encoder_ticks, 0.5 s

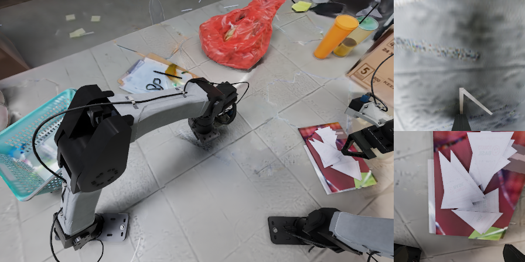R joints -33 88 72 -75 0 -52, 218 -452 131, -1 0 -100, 32 -95 0, 92. L joints -48 130 101 -61 0 13, 290 -11 13, 0 0 -100, -87 -49 0, 1. Camera 58 7 558, 43 0 -90, 2 -100 0
1669,3048,2867,1199,2049,1460,92,1503,3528,3200,1348,2046,2190,1

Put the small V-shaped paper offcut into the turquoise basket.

1669,3048,2867,1199,2049,1460,92,1505,3505,3280,1239,2050,2195,0
